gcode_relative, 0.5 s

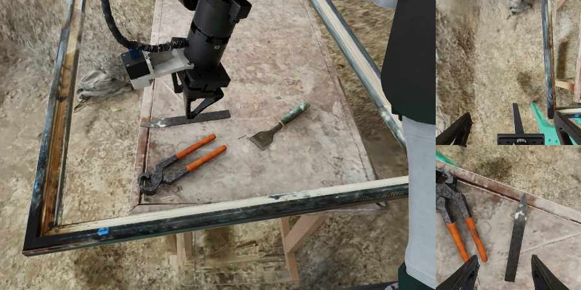R 350 -36 81, -5 29 -96, 97 25 3, 59. L 274 354 294, 44 0 -90, 1 -100 1, 93. Camera -16 -19 468, 56 -13 -82, -13 -99 6

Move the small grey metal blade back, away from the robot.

T1 G91 G1 X25.2 Y-9.1 Z-4.3 A2.2 B0.7 C-5.1 S59.8
